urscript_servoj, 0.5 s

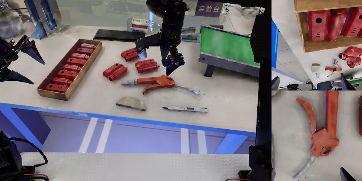R joints 32 114 104 -78 1 -65, 328 -99 116, 1 1 -100, 99 13 1, 77. L joints 24 98 77 -78 32 -48, 286 322 121, 6 -55 -84, 96 -21 20, 77. Camera -143 -15 491, 69 3 -73, 2 -100 -2
servoj([0.5557, 1.9862, 1.8107, -1.3622, 0.0157, -1.1277]) # right
rq_move(30) # right
servoj([0.4221, 1.7165, 1.3437, -1.3690, 0.5572, -0.8312]) # left
rq_move(32) # left

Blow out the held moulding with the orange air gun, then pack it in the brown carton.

halt
